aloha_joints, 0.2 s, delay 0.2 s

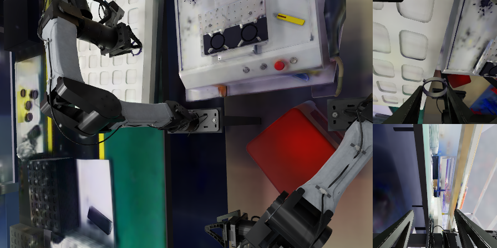R joints 142 144 62 82 51 -90, -319 165 49, -2 100 -1, -1 1 100, 76. L joints 27 90 78 -80 0 20, 237 369 163, -2 -1 -100, 13 -99 1, 46. Camera -16 -183 739, 1 54 -84, -3 -84 -54
[0.469, 1.568, 1.364, -1.393, 0.004, 0.341, 0.50, 2.480, 2.521, 1.084, 1.427, 0.891, -1.579, 0.83]

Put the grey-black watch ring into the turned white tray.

[0.788, 1.809, 1.608, -1.393, -0.005, 0.880, 0.39, 2.480, 2.521, 1.084, 1.427, 0.891, -1.579, 0.82]
